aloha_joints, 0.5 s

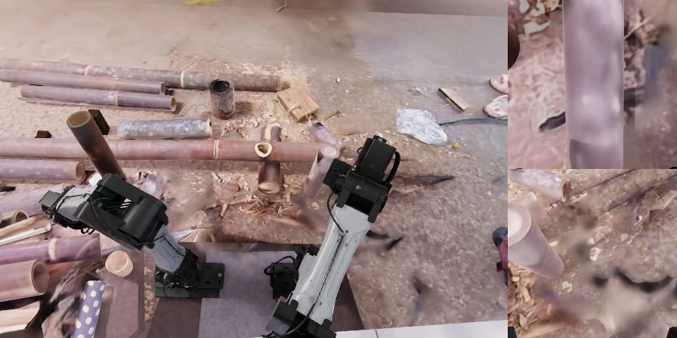R joints -28 45 60 -66 0 1, 184 -266 309, 56 -31 -77, -49 -87 -1, 94. L joints 69 93 53 -48 29 86, 173 387 98, 46 -15 -87, -31 -95 0, 86. Camera -184 -1 938, 53 -1 -85, 2 -100 3
[1.208, 1.628, 0.929, -0.838, 0.510, 1.504, 0.90, -0.490, 0.790, 1.049, -1.143, 0.009, 0.014, 0.99]

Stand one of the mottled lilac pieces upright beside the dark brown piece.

[1.147, 1.742, 0.834, -0.598, 0.507, 1.435, 0.90, -0.489, 0.793, 1.049, -1.143, 0.009, 0.014, 1.00]
